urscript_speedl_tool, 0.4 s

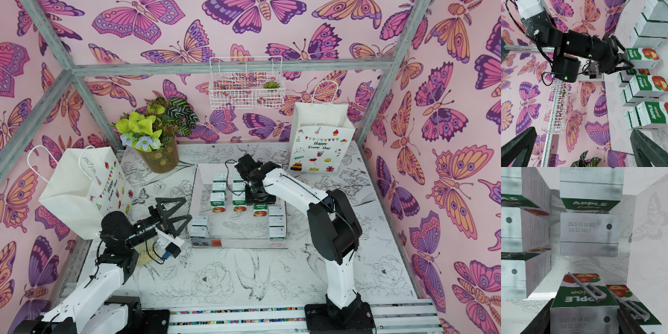R 30 819 503, 3 95 30, 100 -4 3, 50. L -198 683 383, 85 2 53, 0 100 -3, 92. Camera 919, -1 78 62, 100 1 0

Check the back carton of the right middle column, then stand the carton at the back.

speedl(in_tool([-0.001, -0.009, 0.043, 0.01, 0.01, -0.02]), a=5) # right
rq_move(148) # right
speedl(in_tool([-0.004, 0.000, -0.001, 0.00, 0.00, 0.00]), a=5) # left
rq_move(0) # left
